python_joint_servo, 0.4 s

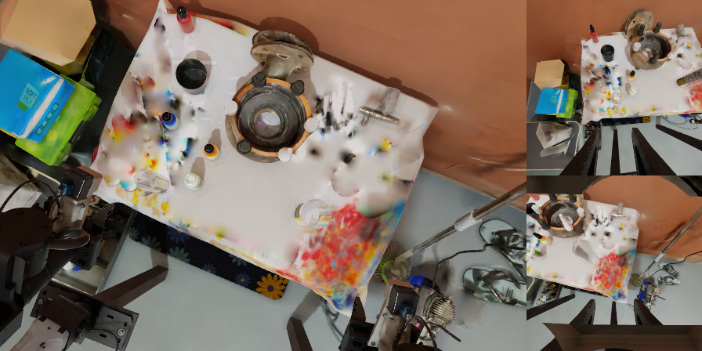R joints 8 59 73 -67 0 -1, 249 -223 279, 60 9 -80, 15 -99 0, 50. L joints -9 58 73 -67 -2 -2, 248 227 285, 63 -6 -78, -11 -99 -1, 40. Camera 314 -15 972, 9 3 -100, 35 -94 1
right.servo_j([0.143, 1.028, 1.269, -1.167, -0.007, -0.010])
right.gripper.move(0.050)
left.servo_j([-0.156, 1.004, 1.271, -1.161, -0.037, -0.026])
left.gripper.move(0.040)

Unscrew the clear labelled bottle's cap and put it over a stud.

left.servo_j([-0.147, 1.027, 1.266, -1.166, -0.010, -0.008])
